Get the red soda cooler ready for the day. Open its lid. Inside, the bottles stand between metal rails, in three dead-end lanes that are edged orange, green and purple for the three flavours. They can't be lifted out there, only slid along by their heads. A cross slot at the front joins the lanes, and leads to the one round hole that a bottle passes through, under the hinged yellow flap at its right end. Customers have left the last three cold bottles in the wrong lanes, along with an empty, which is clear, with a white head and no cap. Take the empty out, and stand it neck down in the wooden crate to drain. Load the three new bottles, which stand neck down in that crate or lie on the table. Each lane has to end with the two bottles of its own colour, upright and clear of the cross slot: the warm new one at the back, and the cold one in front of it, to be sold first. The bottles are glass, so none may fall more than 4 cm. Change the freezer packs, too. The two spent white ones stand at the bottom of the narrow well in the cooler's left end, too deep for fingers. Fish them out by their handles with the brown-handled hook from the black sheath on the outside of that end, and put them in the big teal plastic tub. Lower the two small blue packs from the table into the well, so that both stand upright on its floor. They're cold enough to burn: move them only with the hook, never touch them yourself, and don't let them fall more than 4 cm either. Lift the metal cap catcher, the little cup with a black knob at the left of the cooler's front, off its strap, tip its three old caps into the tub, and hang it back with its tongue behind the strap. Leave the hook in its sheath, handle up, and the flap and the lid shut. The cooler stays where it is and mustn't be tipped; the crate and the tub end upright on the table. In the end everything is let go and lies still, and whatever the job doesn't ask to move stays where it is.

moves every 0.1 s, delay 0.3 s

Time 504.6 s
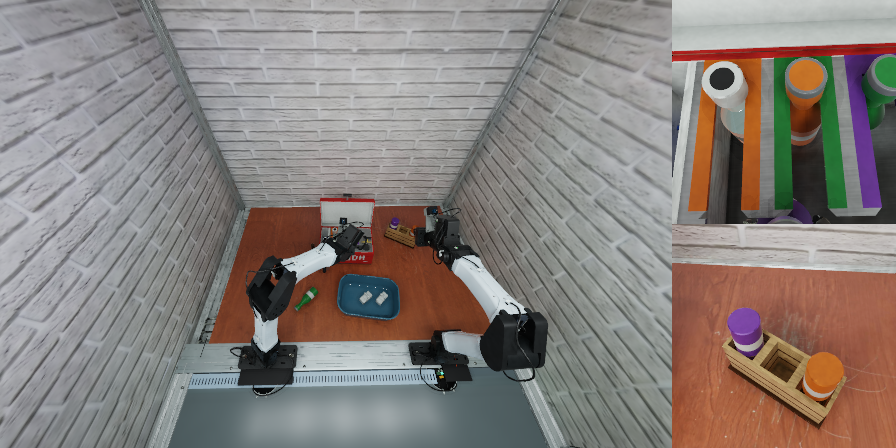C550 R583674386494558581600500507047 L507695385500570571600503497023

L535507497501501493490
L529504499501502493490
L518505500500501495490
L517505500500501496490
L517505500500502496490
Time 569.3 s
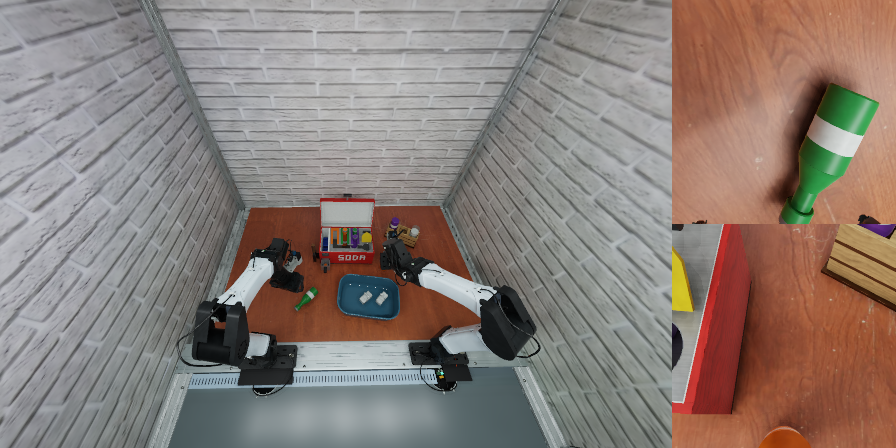C550 R552696372496571571600499506023 L458707337525597505592477469062

R492445514505496497490
R489471510499499506490
R486489508494501514490
R482502506490503524490
R478506505488504532490
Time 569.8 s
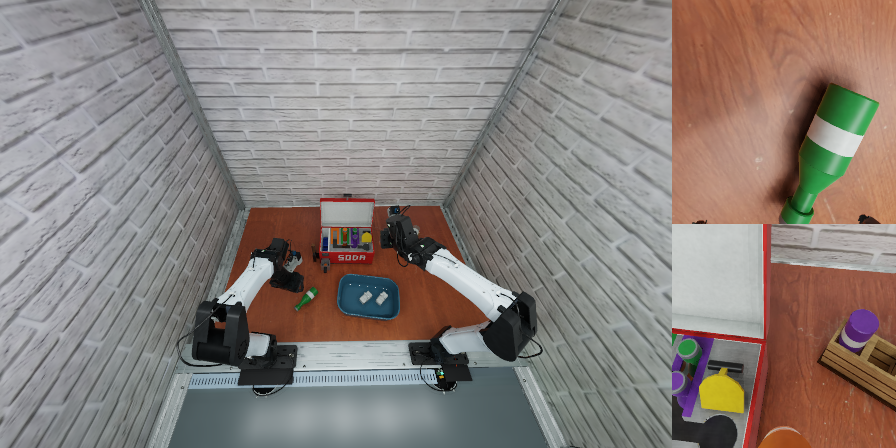C550 R548666380494559580600497509023 L458707337525597505592477469062

R480510503488504531490
R480513501489503528490
R483516500493501520490
R486518500496500514490
R490516500498499509490
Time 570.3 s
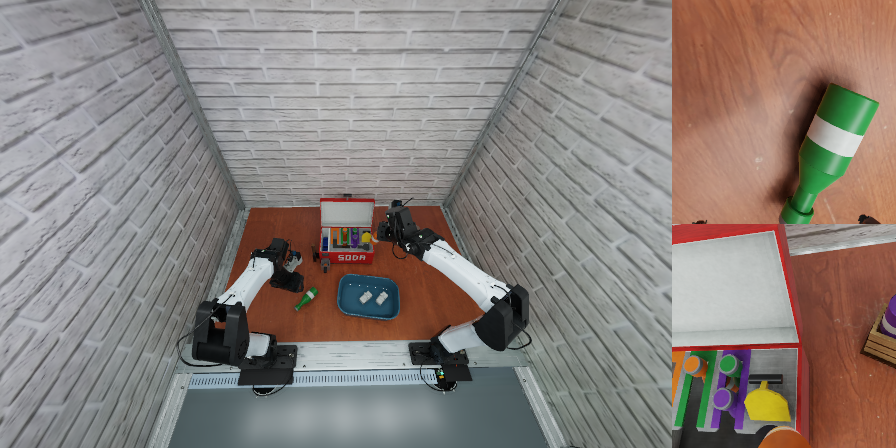C550 R543667383483565574597523501023 L458707337525597505592477469062

R493511500498498505490
R494503501500498504490
R494501502500498503490
R494502501500498503490
R494502501500498503490
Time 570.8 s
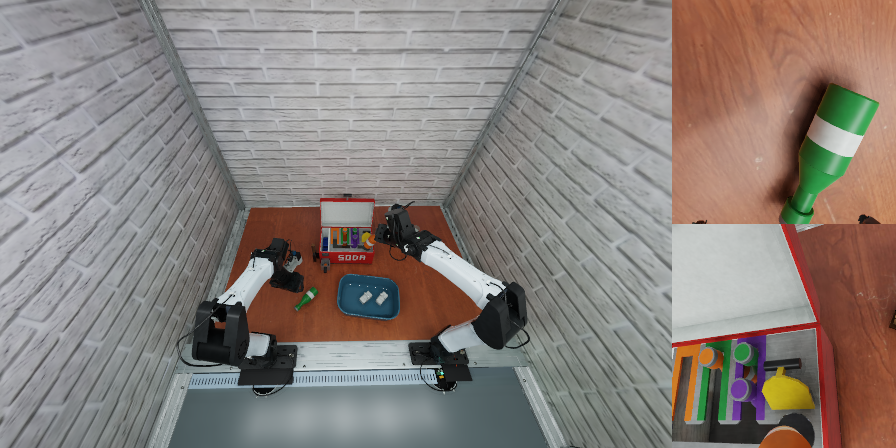C550 R541672382478567571594535497023 L458707337525597505592477469062

R495502501500498502490
R497503500
R499504500
R500503499
hold
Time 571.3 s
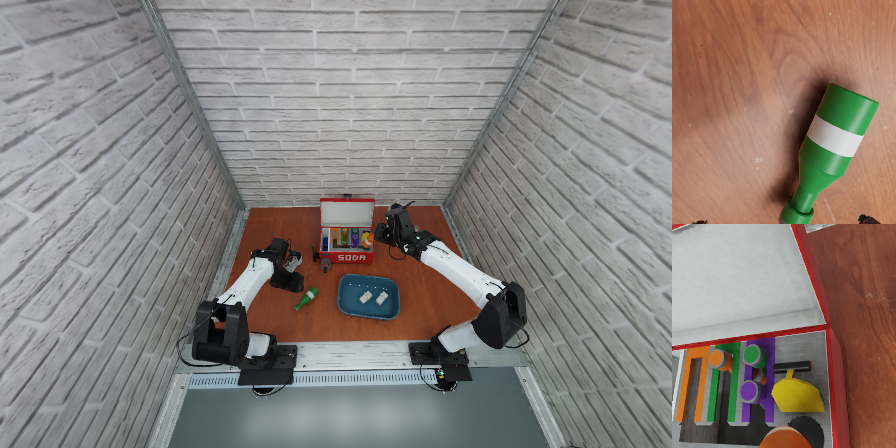C550 R539671383475566571593537498023 L458707337525597505592477469062

hold
hold
R502506501
R503513501
R503516501
R501514501
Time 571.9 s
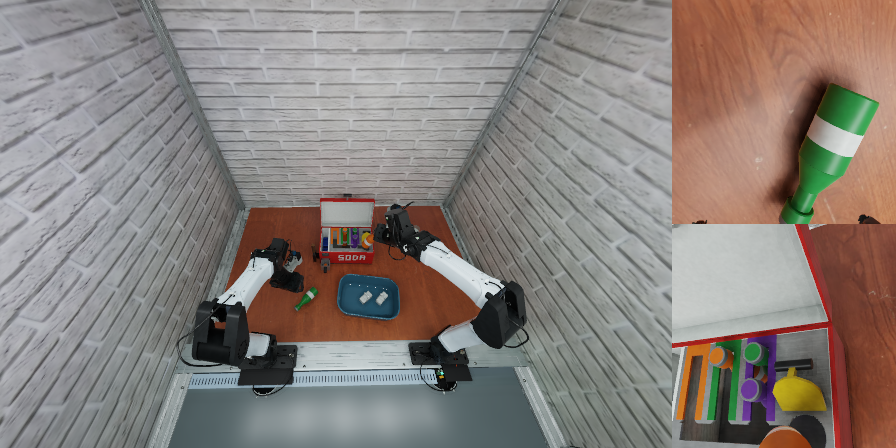C550 R539672383474566571593538499023 L458707337525597505592477469062

R499509503
R498507503
R499507501
R500505500
R504505499499498496490
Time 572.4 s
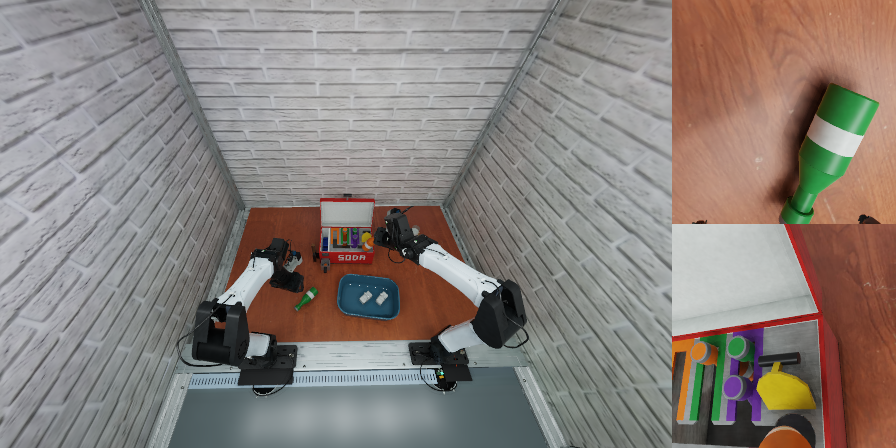C550 R540678383475566570593538498023 L458707337525597505592477469062

R508504499498499493490
R503506499498499489490
R496508498498499487490
R494508499498499485490
R492506498498499484490
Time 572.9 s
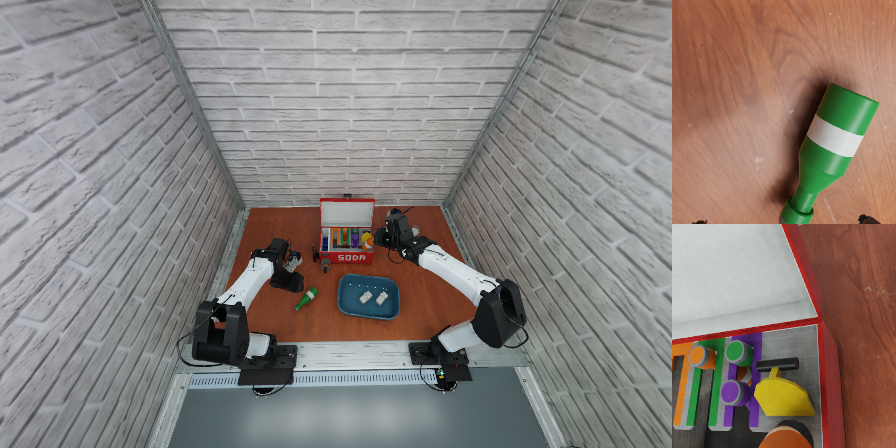C550 R541678384475565571593537499023 L458707337525597505592477469062

R496502497498500488490
R500500497499500491490
R503497497499500494490
R504497497499500495490
R503497497499500495490
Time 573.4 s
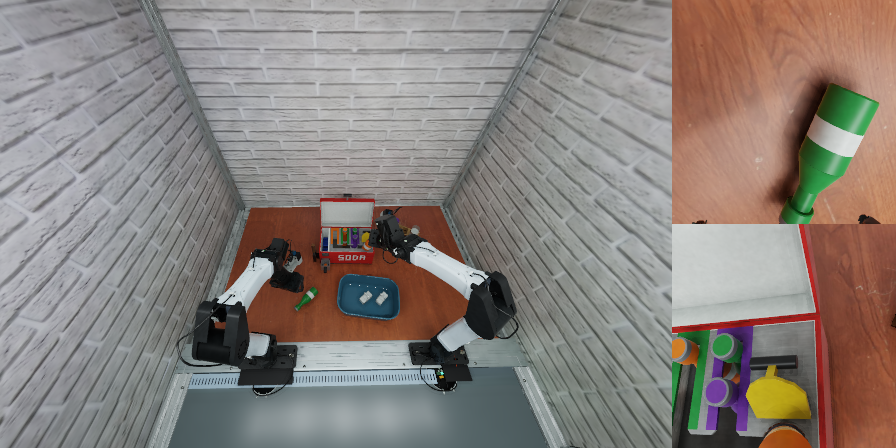C550 R538682384483569571597526499023 L458707337525597505592477469062

R503497497499500495490
R504498497499500495490
R504500497499500496490
R504502498
R504503498
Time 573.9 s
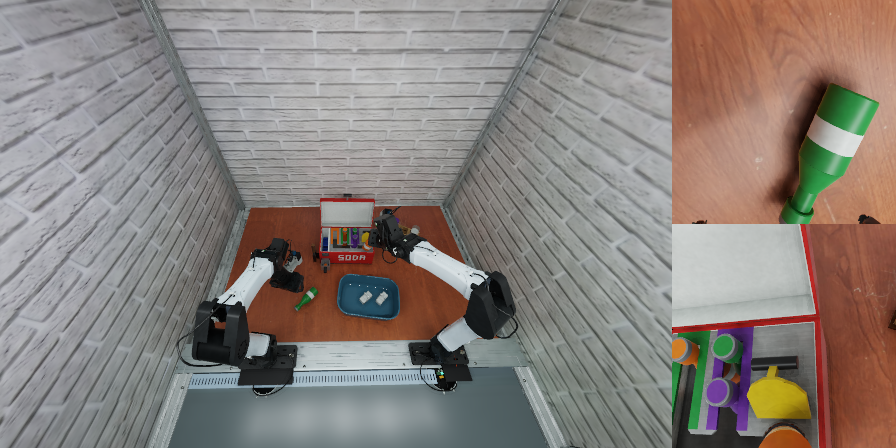C550 R538681384484569571597524499023 L458707337525597505592477469062

R504503498
R504503498
R504504498
R500508499499501495490
R497512500499501493490
R494516501498501490490
R492520502498501489490
R491521502498501488490
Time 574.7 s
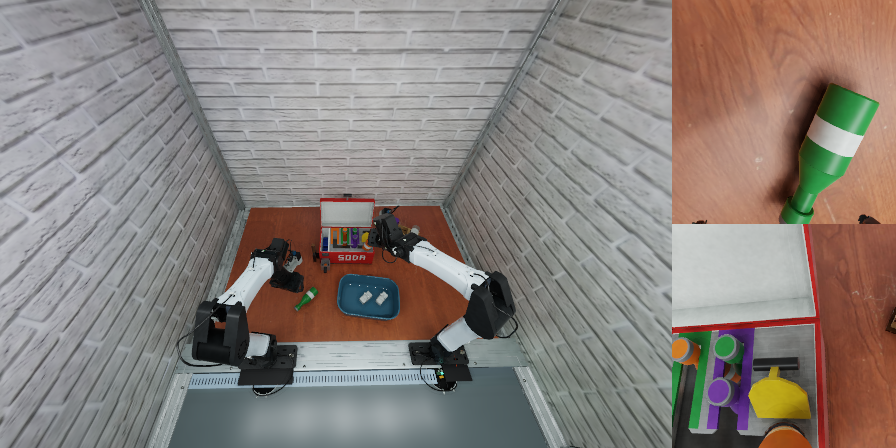C550 R537680384485569571598521500023 L458707337525597505592477469062

R492520502499501487490
R493524502499501490490
R495529502500501492490
R497533502500501496490
R499535502
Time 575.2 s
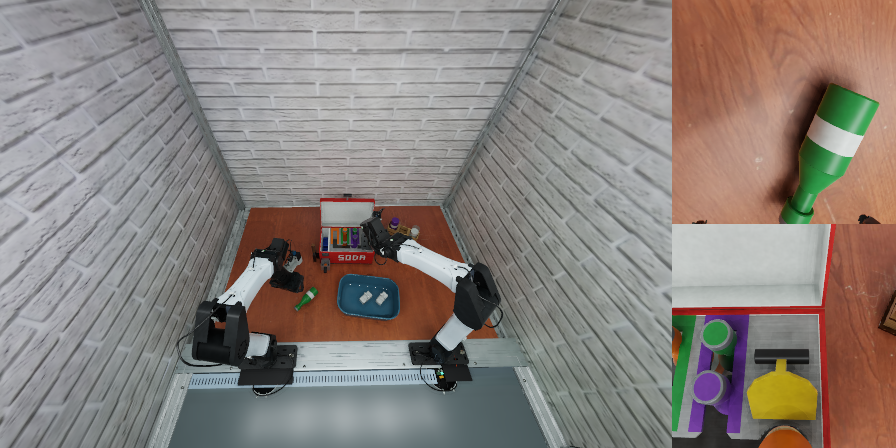C550 R533687385496571570600505500023 L458707337525597505592477469062

R499532501
R495522504503501504490
R495511505504501504490
R495506505504501504490
R495504505503501504490
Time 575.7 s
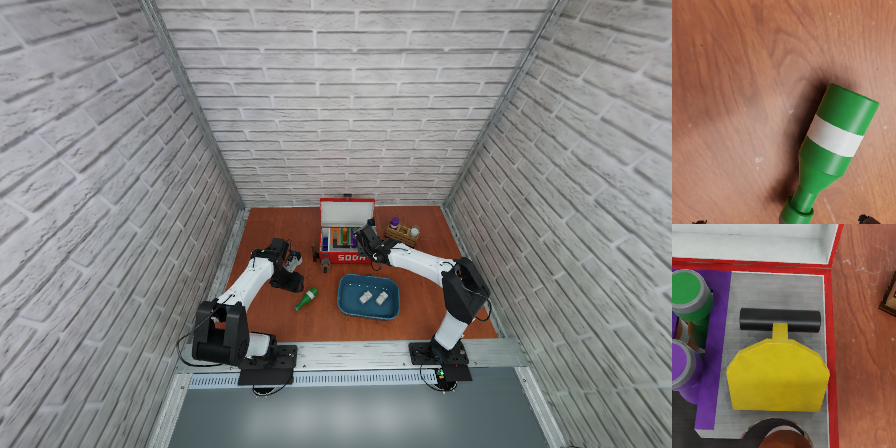C550 R533698384502573568600496500023 L458707337525597505592477469062

R495503505503501504490
R495503505503501504490
R495503505503501504490
R495502505503501504490
R495501504502501504490
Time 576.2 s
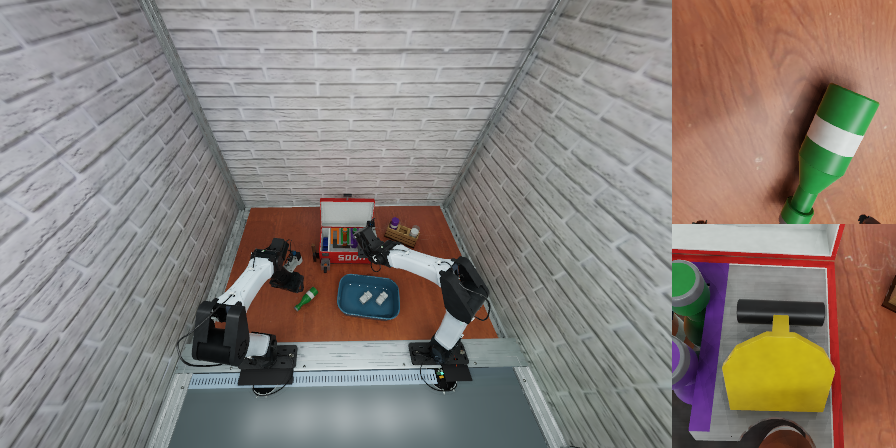C550 R533699384503573568600496500023 L458707337525597505592477469062

R495501503501501504490
R496501501501500504490
R497501500
R497501499
R498501498
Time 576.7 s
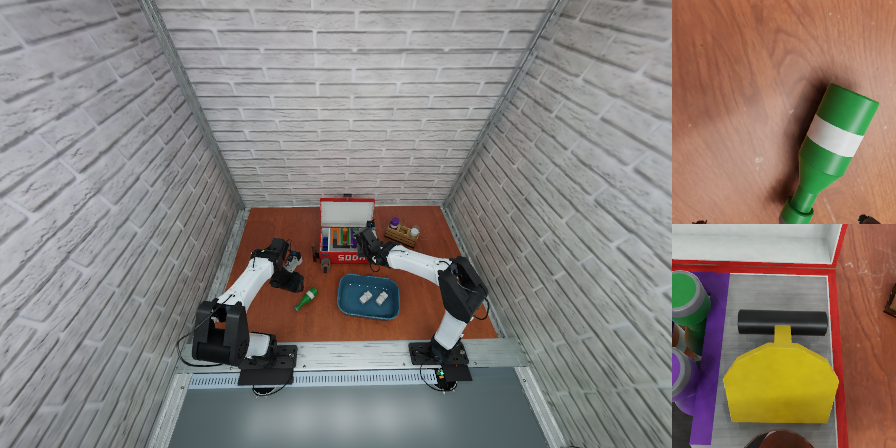C550 R533700385502571570600498499023 L458707337525597505592477469062

R498501498
R498501498
R498501498
R498501498
R499501498
R499501498
R499501498
R499501498
R500495500
R500489501
R491489501
R481489501
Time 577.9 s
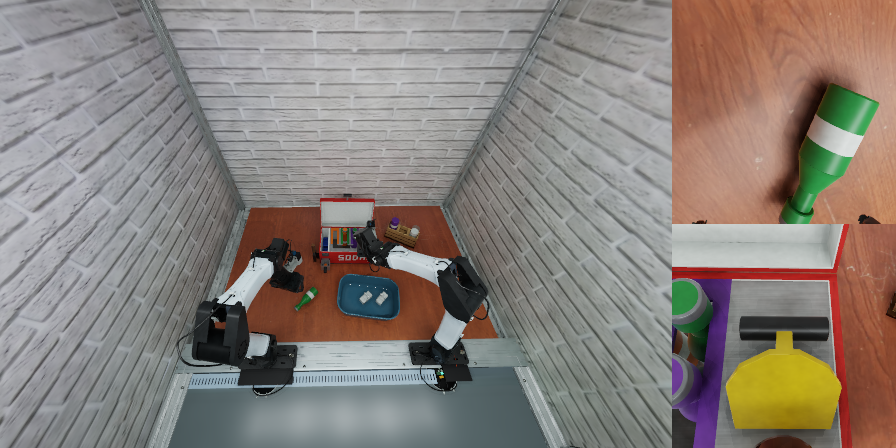C550 R533700385502570571600499498023 L458707337525597505592477469062

R471489502
R466490505
R465490506503501498490
R463490504503501498490
R466490505503502498490
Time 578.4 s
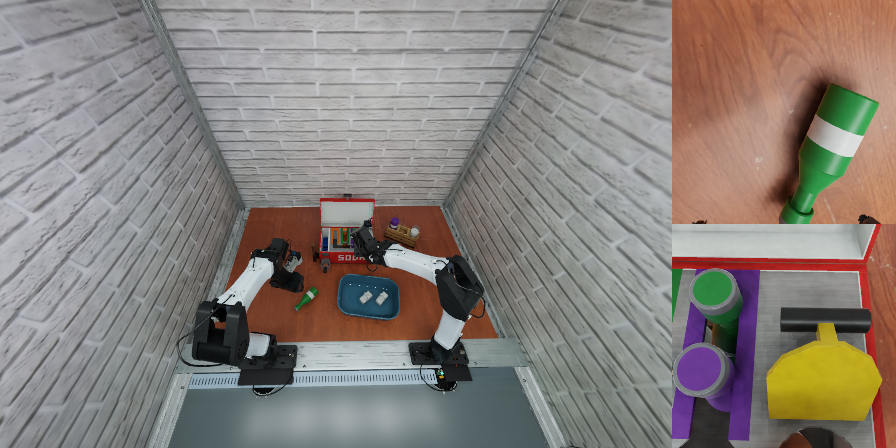C550 R527700384499573568600501500023 L458707337525597505592477469062

R468490505503503497490
R470490505503503497490
R470490505504503496490
R471491505504503496490
R471491504504503496490
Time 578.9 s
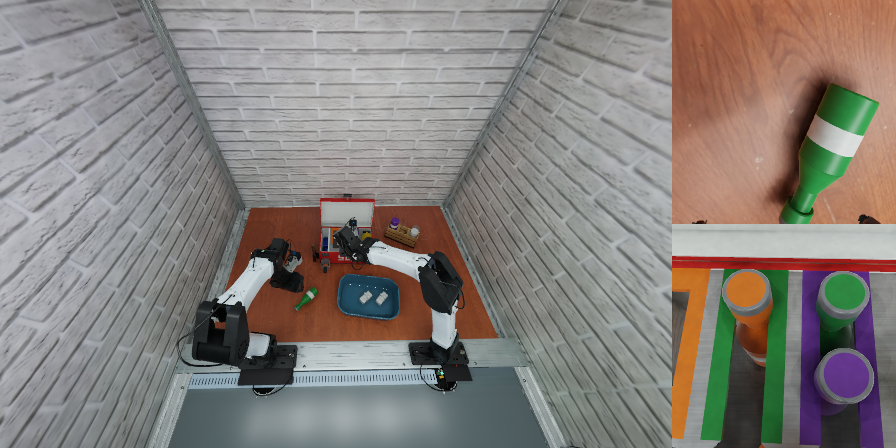C550 R512700385497574567600503502023 L458707337525597505592477469062

R475491503504503496490
R479492502504503496490
R489492502504503496490
R495492502504503496490
R500492502504502496490
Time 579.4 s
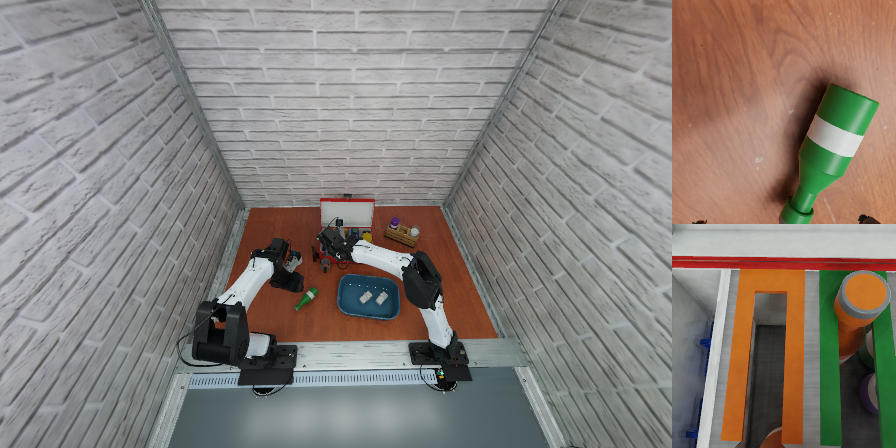C550 R499700385496574567600504501023 L458707337525597505592477469062

R500492502504501496490
R500492502505501495490
R499492502505501495490
R500492502504501496490
R500492502503501497490
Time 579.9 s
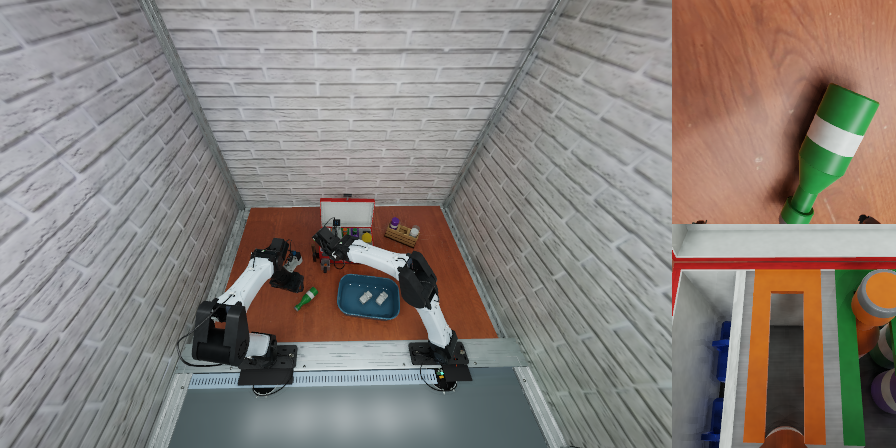C550 R497700385498574567600504500023 L458707337525597505592477469062

R500493502
R500495502
R501498502
R502501502
R502501502
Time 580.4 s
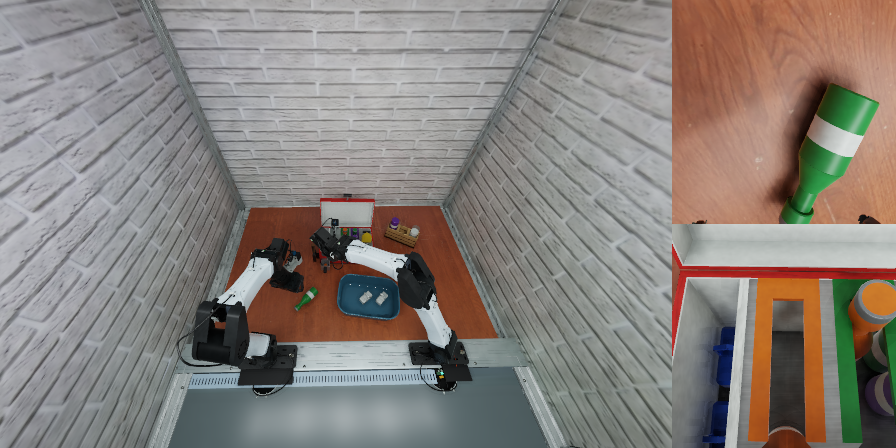C550 R497698385501572569600500499023 L458707337525597505592477469062

R502501502
R501501502
R501501502
R501501502
R501500502
R501499502
R501499502
R503498508
R504497513
R502497523
R502497531
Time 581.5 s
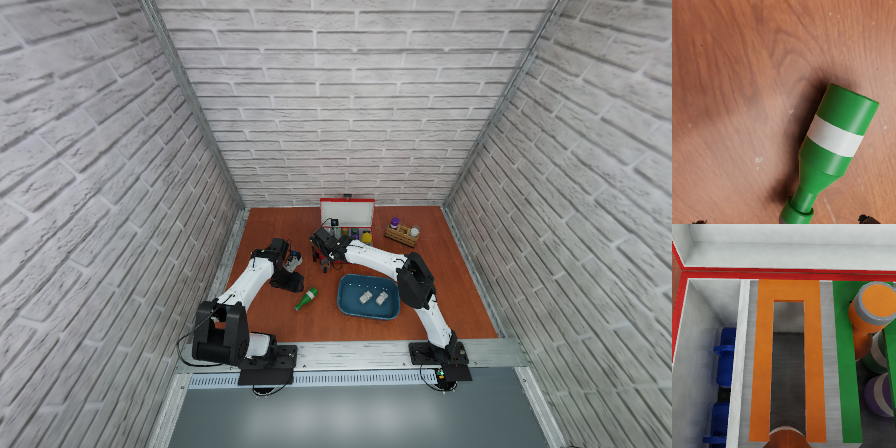C550 R496698385501572570600499499023 L458707337525597505592477469062

R501499537
R501501537
R500502533
R500502528498497500490
R499506515498497500490
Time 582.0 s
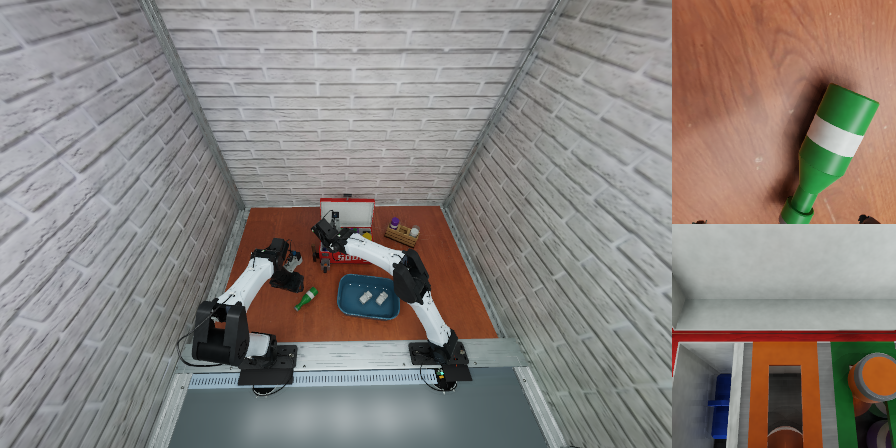C550 R497697396502570571600500497023 L458707337525597505592477469062

R498510505497497500490
R498510500497498500490
R498508499498498500490
R498506499
R498503499
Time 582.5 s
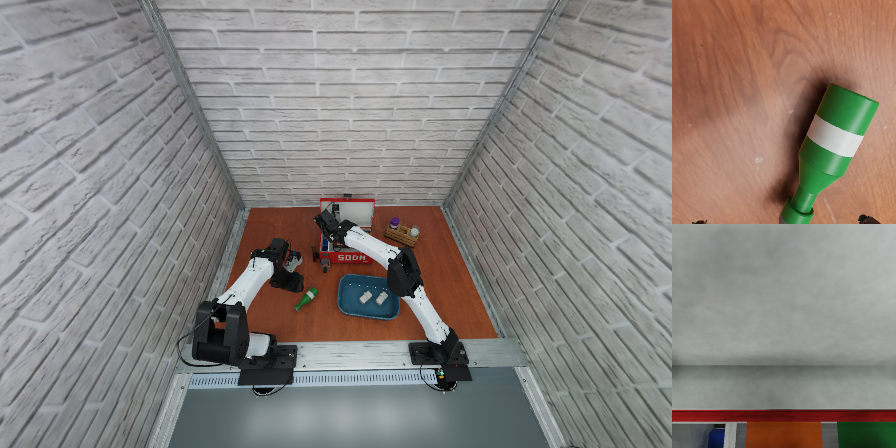C550 R497698405502570571600500498023 L458707337525597505592477469062

R498503499
R498503499
R498503499
R498503499
R498502499
hold
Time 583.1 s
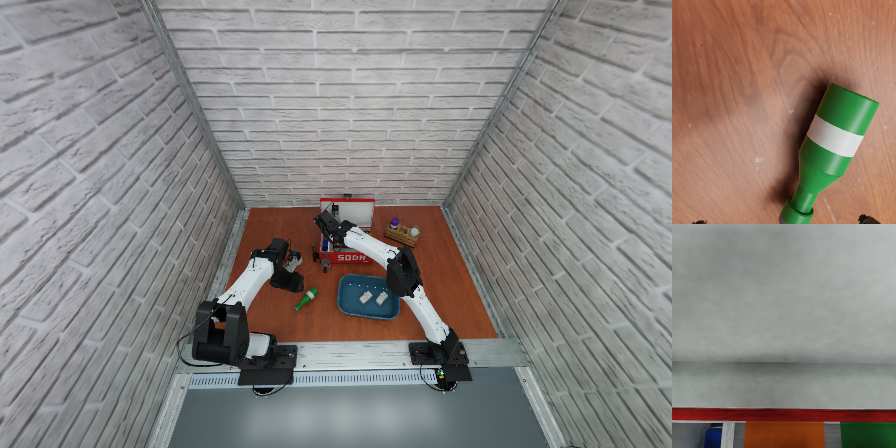C550 R497699405502571571600499498023 L458707337525597505592477469062

hold
hold
hold
R500500500500500500519
R500499500500500500519
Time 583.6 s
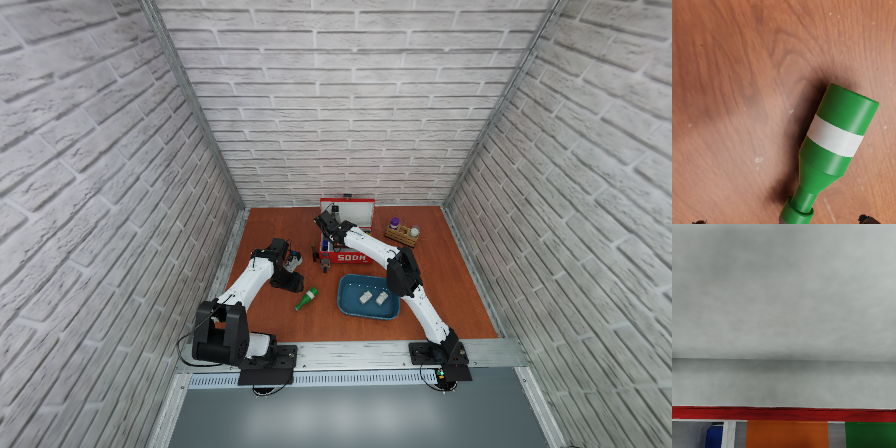C550 R497700405501571570600500499023 L458707337525597505592477469062

R501499500500500500516
hold
hold
hold
R500489495
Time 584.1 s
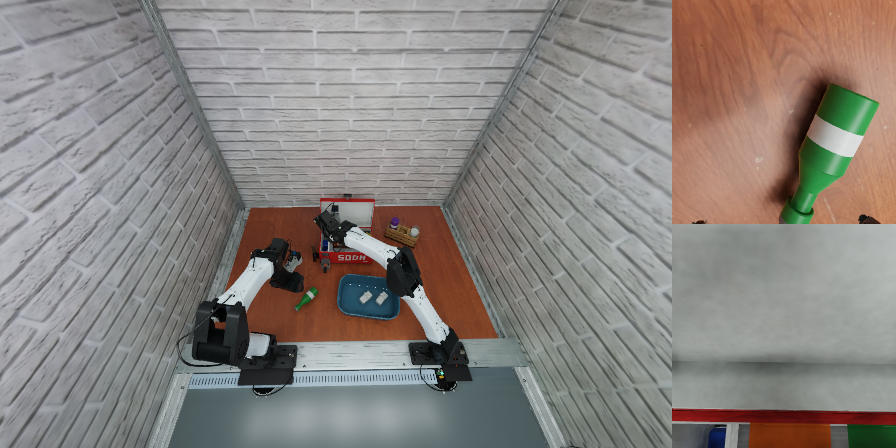C550 R497700405501571571600500499040 L458707337525597505592477469062

R499478491
R501472490
R503465492
R515471493
R528475493
R533479496
R533481501503501502500
R526494511504502502500
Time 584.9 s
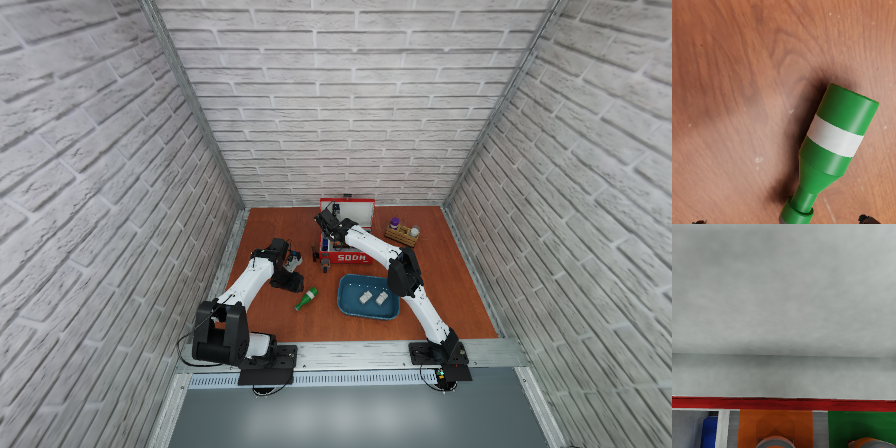C550 R499697403502573569600498500040 L458707337525597505592477469062

R511506512504501502500
R498511510503499503500
R492513506502498502500
R493511505
R495509504
